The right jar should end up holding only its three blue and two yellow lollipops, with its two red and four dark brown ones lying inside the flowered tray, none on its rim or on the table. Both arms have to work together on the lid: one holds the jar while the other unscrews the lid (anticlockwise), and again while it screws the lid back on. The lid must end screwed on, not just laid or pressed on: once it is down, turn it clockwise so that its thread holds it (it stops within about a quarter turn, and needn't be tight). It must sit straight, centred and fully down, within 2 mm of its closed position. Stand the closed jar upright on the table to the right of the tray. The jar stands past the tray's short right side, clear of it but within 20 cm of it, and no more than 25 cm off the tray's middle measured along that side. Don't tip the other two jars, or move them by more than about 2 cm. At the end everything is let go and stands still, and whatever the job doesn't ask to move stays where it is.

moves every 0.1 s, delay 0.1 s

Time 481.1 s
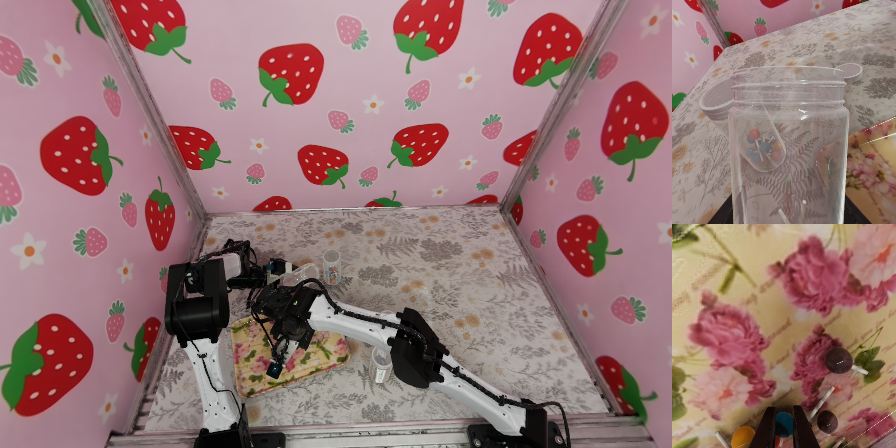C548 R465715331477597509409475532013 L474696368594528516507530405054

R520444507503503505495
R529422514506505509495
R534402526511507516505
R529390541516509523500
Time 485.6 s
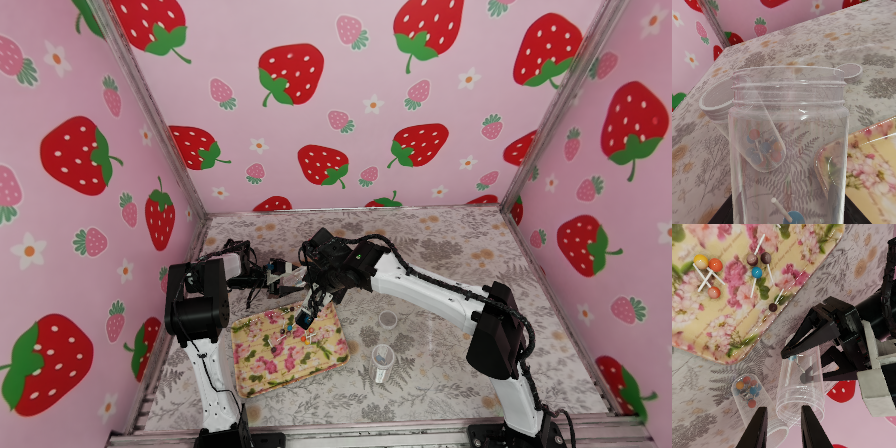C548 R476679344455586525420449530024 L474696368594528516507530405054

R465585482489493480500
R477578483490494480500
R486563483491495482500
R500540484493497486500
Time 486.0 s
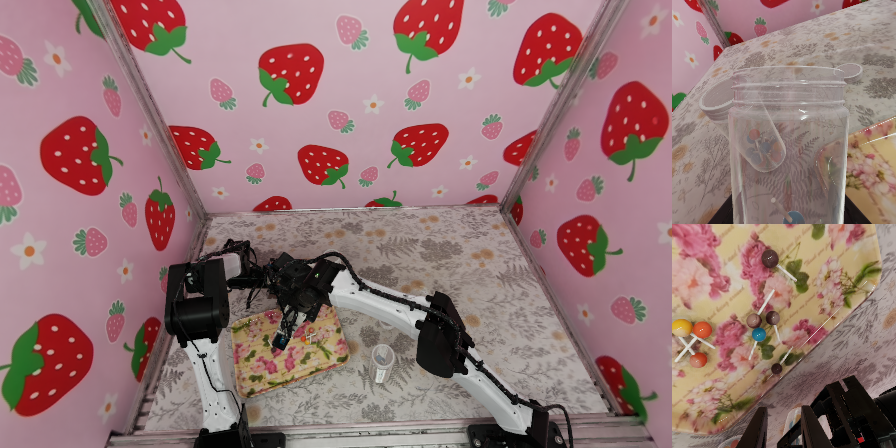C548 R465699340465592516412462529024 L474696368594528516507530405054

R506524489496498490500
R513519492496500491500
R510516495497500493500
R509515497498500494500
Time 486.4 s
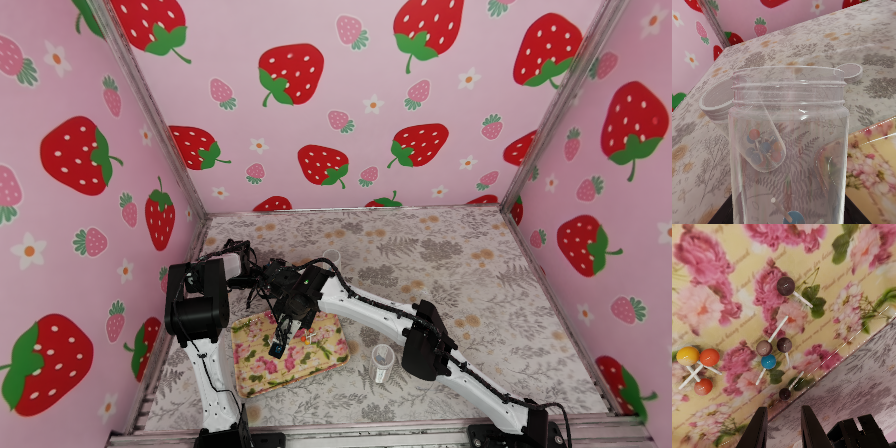C548 R466701338469594514410466528024 L474696368594528516507530405054

R507515498498500495500
R505514499499500496500
R505513500499500496500
R504512500499500497500
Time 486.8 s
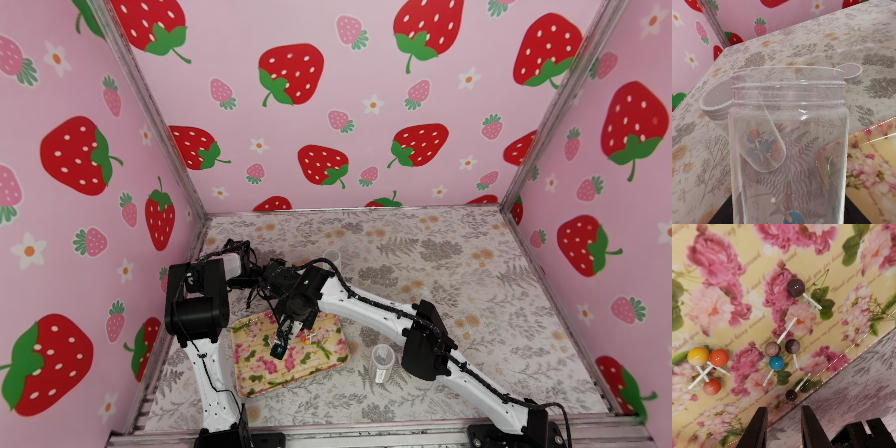C548 R467702338470595513410468528024 L474696368594528516507530405054

R503510500
R501504500
hold
hold
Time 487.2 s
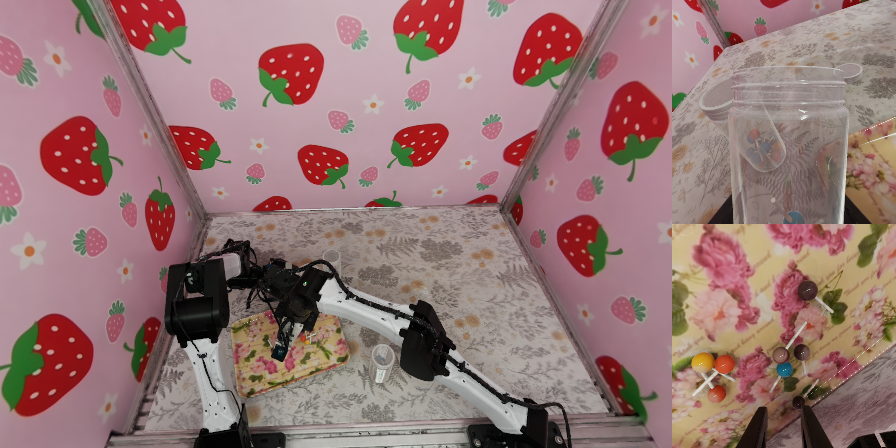C548 R468704338472595512409470529024 L474696368594528516507530405054

R495508503500503502500
R490515507501505504500
R489519507500505504500
R489521507500505503500
R490517505500504502500
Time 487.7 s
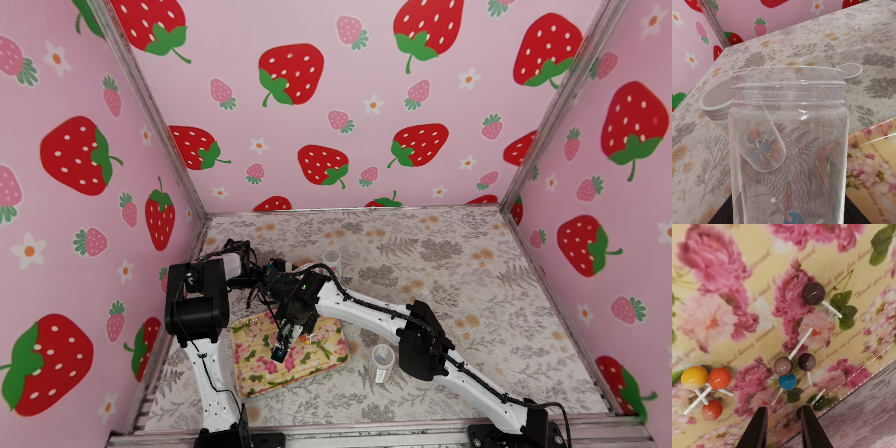C548 R466710339473595512410470531024 L474696368594528516507530405054

R491512504500503502500
R491503505501502504500
R492501505501502504500
R493502504501502503500
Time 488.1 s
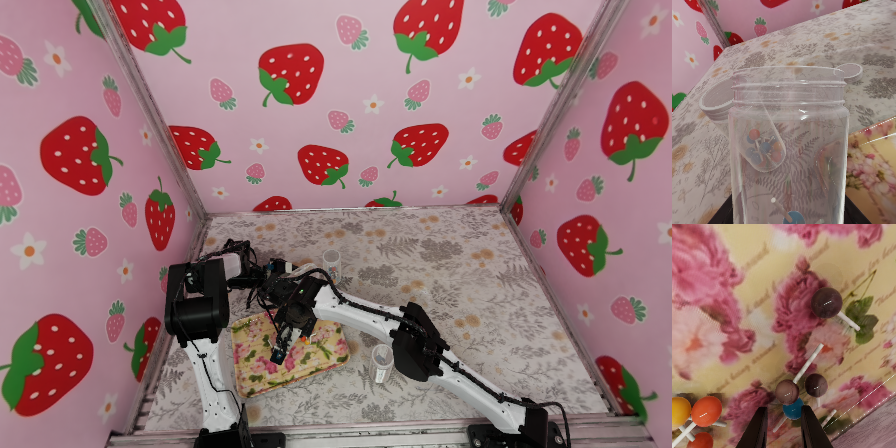C548 R466714339473595513410470531024 L474696368594528516507530405054

R493504503
R494503503
R494500503
R495499503500502502500
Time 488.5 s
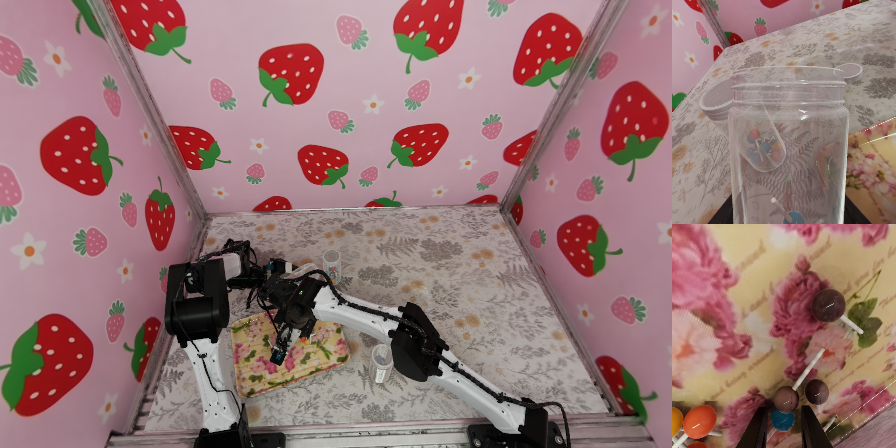C548 R465715339473595513410470531024 L474696368594528516507530405054

R494499503500502502500
R495499503
R497499501
hold
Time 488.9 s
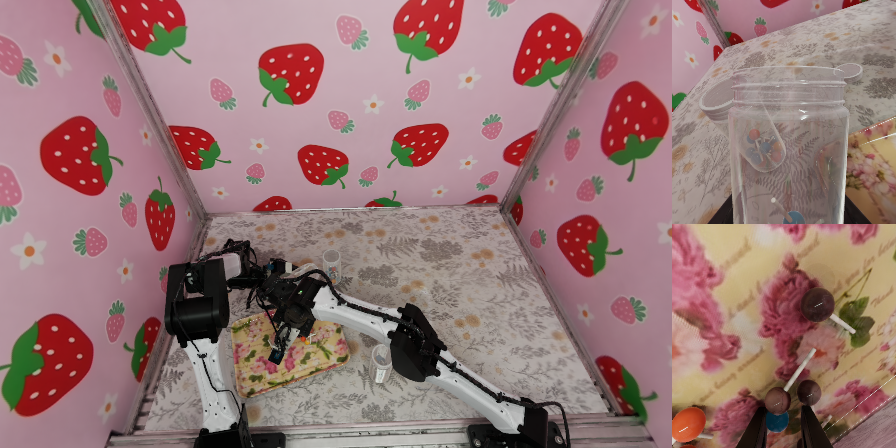C548 R464715340472595513410469532024 L474696368594528516507530405054

hold
R500500500500500501495
R502501500500500501495
R502501500500500501490
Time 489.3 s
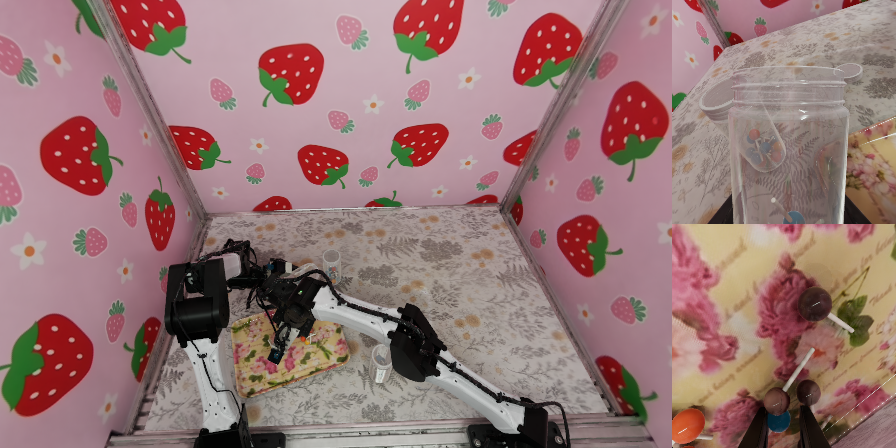C548 R464715340472595513411469533018 L474696368594528516507530405054

R501500499500500501490
R504485497500500501492
R509469495500500501494
R519447498503501504495
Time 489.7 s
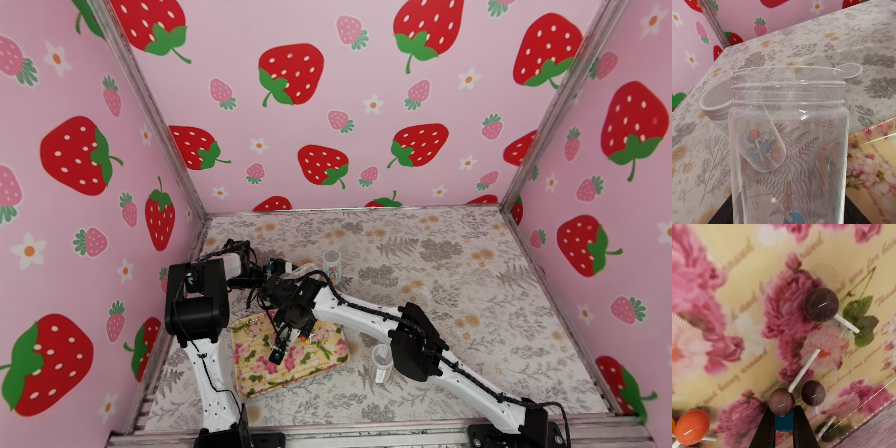C548 R465715340472595513411469533013 L474696368594528516507530405054

R527425502505503508495
R531403511510505514505
R527388523514507521500
R528390528516509523500
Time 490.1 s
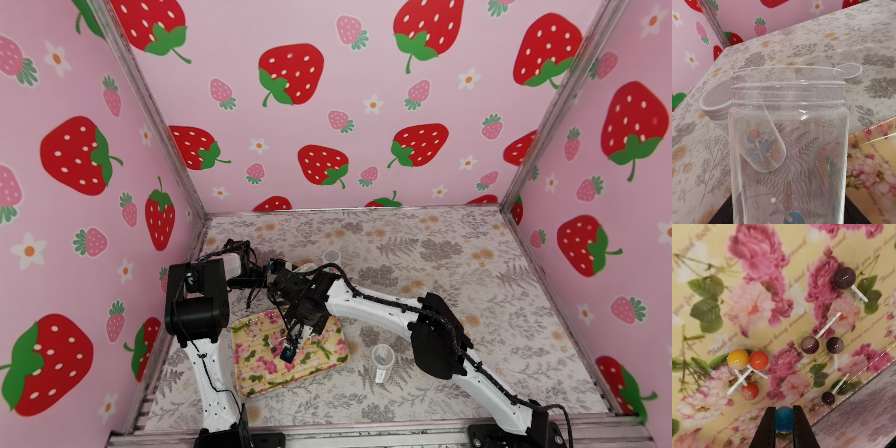C548 R476698339470594516413466536013 L474696368594528516507530405054

R529400527516509521500
R519426538513507516500
R509446549510505513500
R498472554507502509500
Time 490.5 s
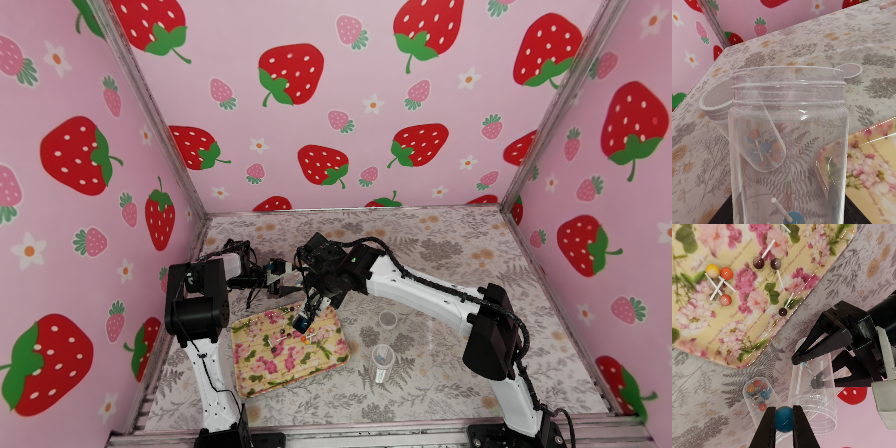C548 R483672353455584532426445539013 L474696368594528516507530405054

R492492551504500505500
R490513530501497501500
R490521511500496499500
R494511500500496500500
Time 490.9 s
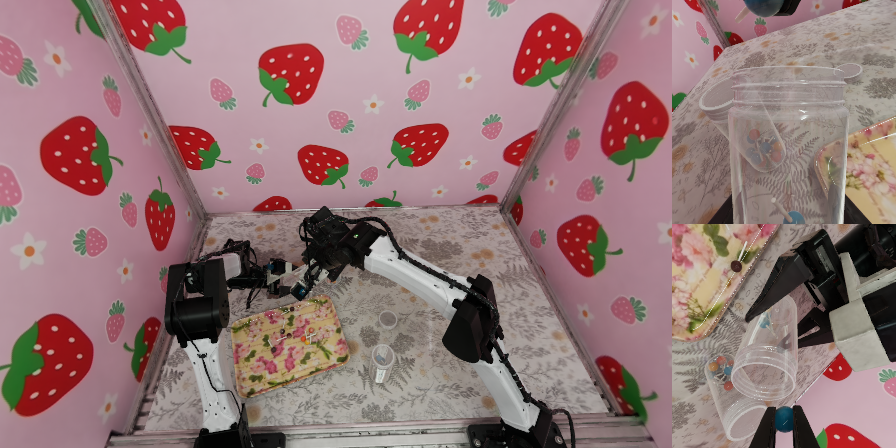C548 R482677365456583533427445540013 L474696368594528516507530405054

R495497498502496502500
R494492499502496503500
R495493499502497503500
R495493499502497503500
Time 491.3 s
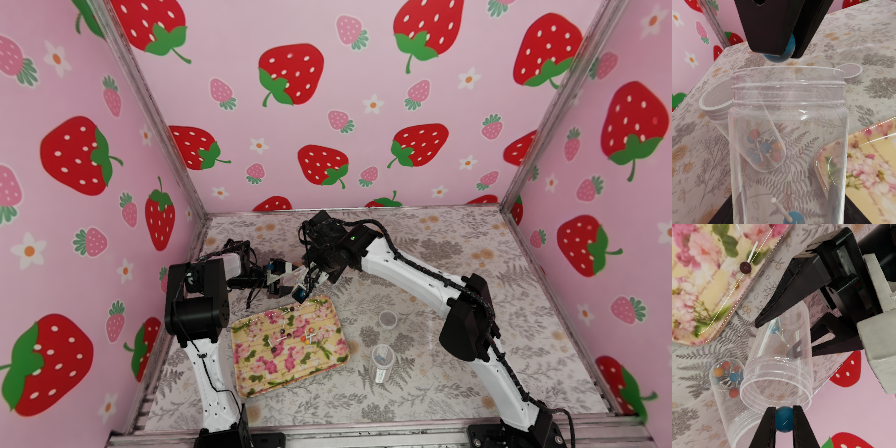C548 R481678364456583533426445540013 L474696368594528516507530405054

R495493499502497502500
R496493499502498502500
R497492499502498502500
R498493499
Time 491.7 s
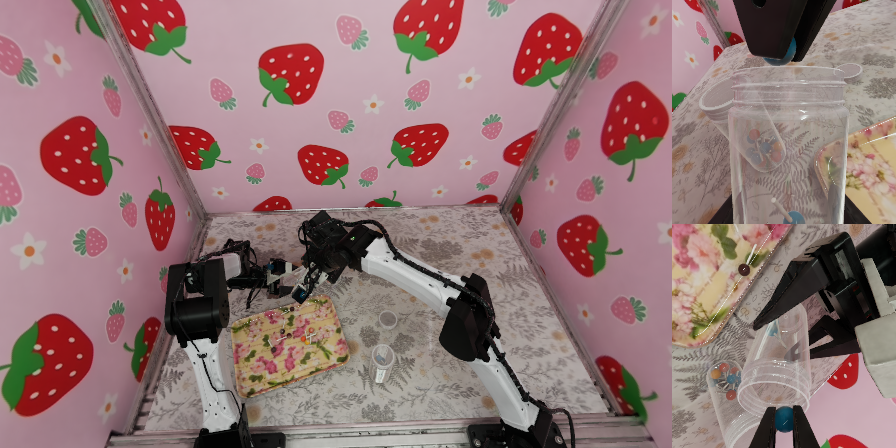C548 R480678365454583533426444538013 L474696368594528516507530405054

R499494499
R500493499
R500492499
R500492499
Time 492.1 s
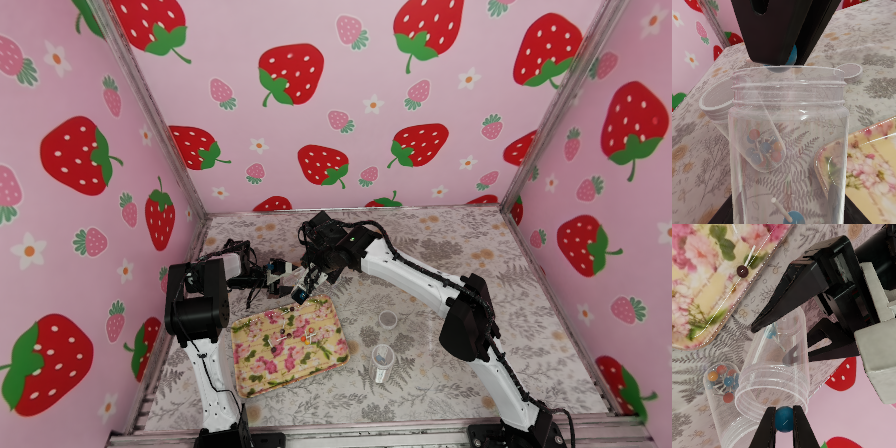C548 R480677364453582532426444537013 L474696368594528516507530405054

R501492499
R501492500
R501493500
R501496500
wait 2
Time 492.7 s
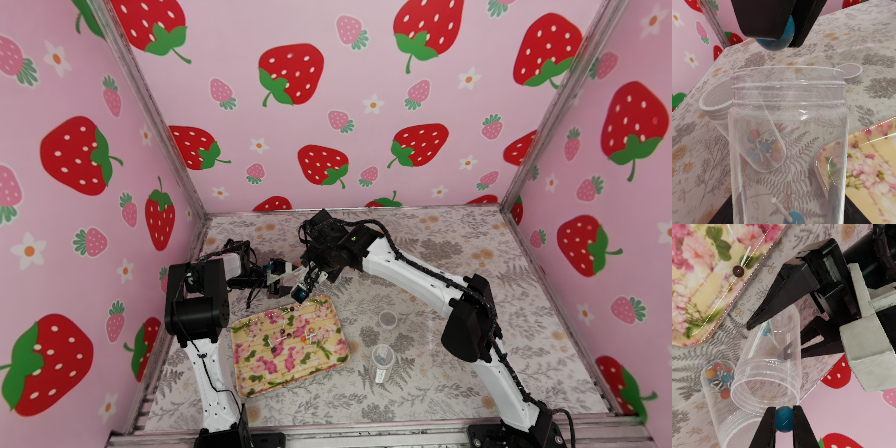C548 R480676364453582533427443537013 L474696368594528516507530405054

hold
R501502500500500499514
R501502500500500499511
R501501500500500500507
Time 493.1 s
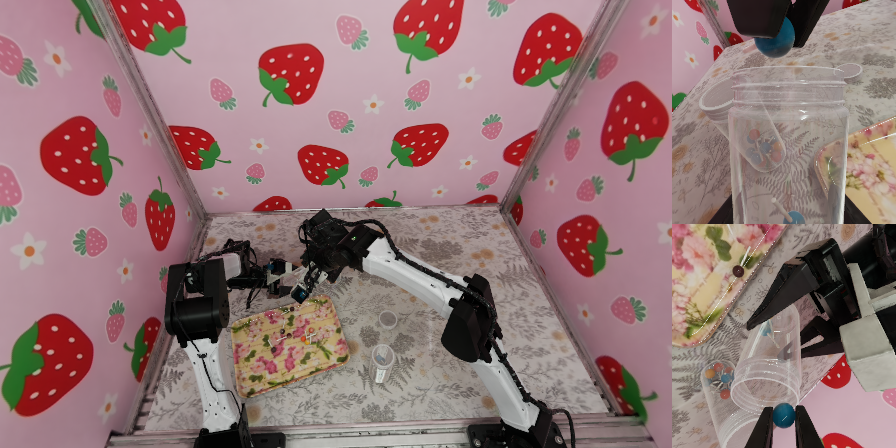C548 R480676364453582533427443537024 L474696368594528516507530405054

R500501500
R500502500
R500501501
R508492491
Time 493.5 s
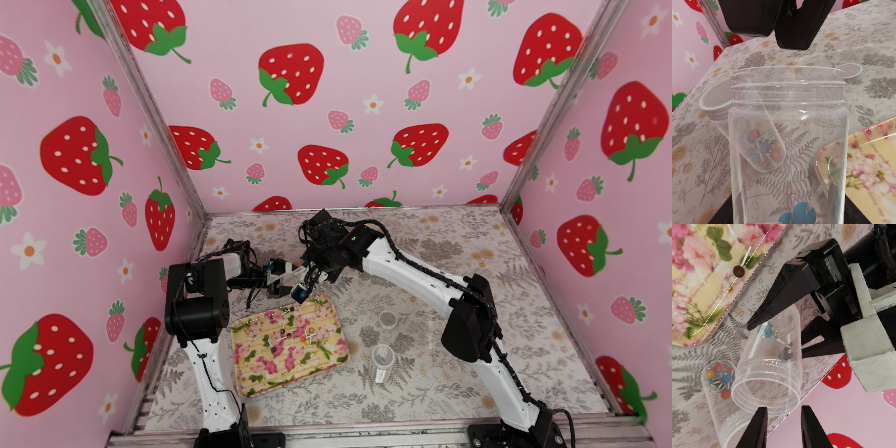C548 R480676364453582533426443537024 L474696368594528516507530405054

R515483482
R518493460499497496500
R515504445498493493500
R500533441495486485500
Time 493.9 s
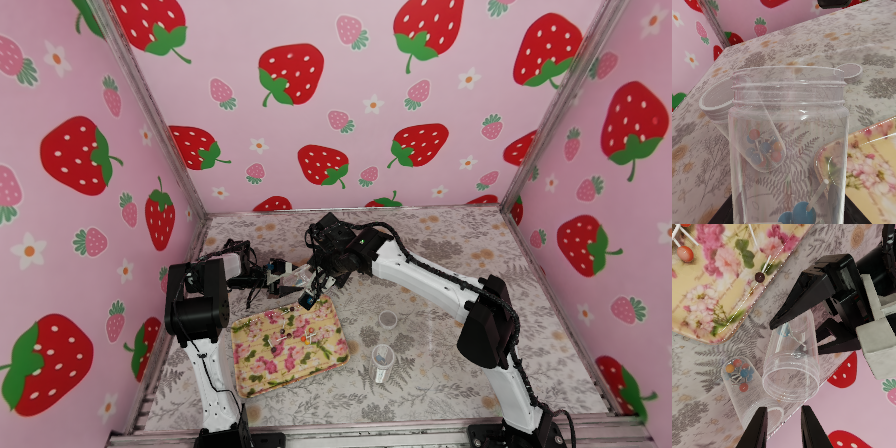C548 R486674353455584530423446535024 L474696368594528516507530405054

R487557447492480477500
R481573454490477471500
R483587455488475466500
R493580459489478467500
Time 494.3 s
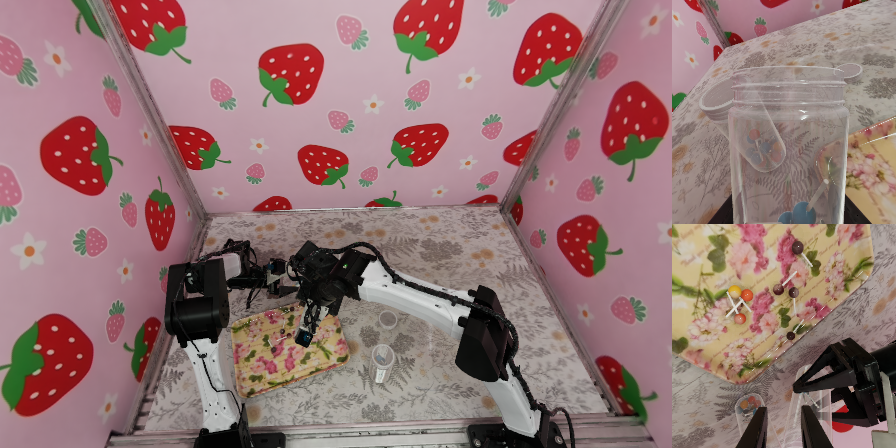C548 R476691335469594514407467516024 L474696368594528516507530405054

R502565463490482471500
R511540477493489479500
R515523489495494485500
R517516495497498489500
